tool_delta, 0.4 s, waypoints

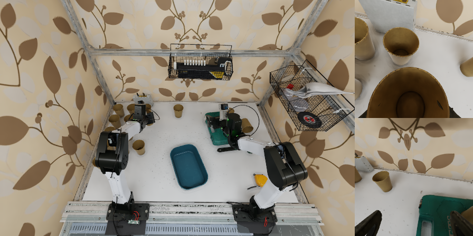R 218 713 598, -33 28 90, 94 12 31, 93. L -196 783 638, 4 67 74, 98 -18 11, 66. Camera 883, 0 78 63, 100 0 0

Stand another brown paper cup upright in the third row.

R518595475464505496501 L521476495520527511489
